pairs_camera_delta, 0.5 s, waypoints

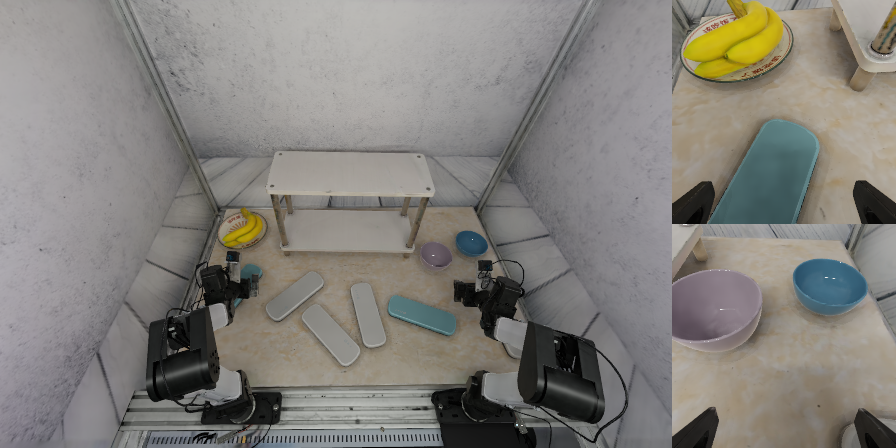R 443 195 922, 6 -27 96, 100 1 -6, 94. L -312 174 938, 4 -24 97, 100 6 -2, 94. Camera 900, 1 -66 -75

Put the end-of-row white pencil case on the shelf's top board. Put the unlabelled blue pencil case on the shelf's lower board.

R: position x=+108 y=+130 z=-98 rotation rx=+2.3 ry=-6.7 rz=-3.4 | L: position x=-62 y=+61 z=-32 rotation rx=-8.4 ry=+16.3 rz=+18.8
